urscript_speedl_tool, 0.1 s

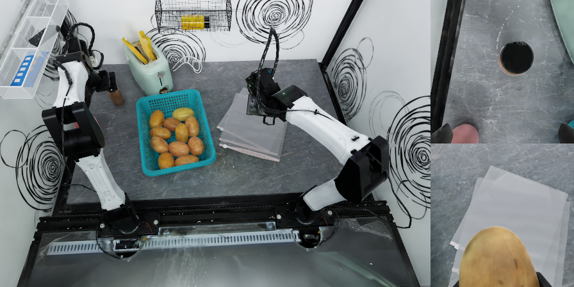R 161 692 546, 1 78 62, 100 5 -8, 57. L -431 733 655, -11 91 41, 97 0 26, 91. Camera 901, 1 87 49, 100 -1 0

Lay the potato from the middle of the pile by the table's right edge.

speedl(in_tool([0.009, 0.135, 0.035, 0.02, 0.07, -0.02]), a=5) # right
rq_move(206) # right
speedl(in_tool([0.000, 0.000, 0.000, 0.00, 0.00, 0.00]), a=5) # left
rq_move(0) # left
